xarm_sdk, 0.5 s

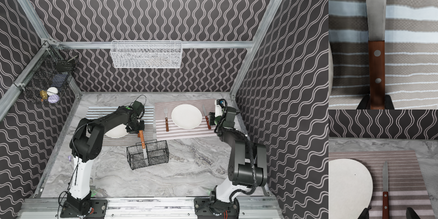R 456 -357 128, 87 5 -49, 6 -100 0, 41. L 402 87 17, 15 -12 -98, 3 -99 13, 16. Camera -116 -58 888, 62 -1 -78, -1 -100 0
right.set_servo_cartesian([455.8, -356.6, 128.4, -179.5, -60.5, 2.9])
right.set_gripper_position(388)
left.set_servo_cartesian([402.0, 87.2, 17.4, 172.7, -8.4, 2.9])
left.set_gripper_position(150)

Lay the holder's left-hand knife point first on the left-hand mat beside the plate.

right.set_servo_cartesian([455.7, -356.4, 128.3, -179.5, -60.4, 2.8])
right.set_gripper_position(393)
left.set_servo_cartesian([402.5, 88.6, 16.4, 174.3, -9.0, 2.8])
left.set_gripper_position(245)
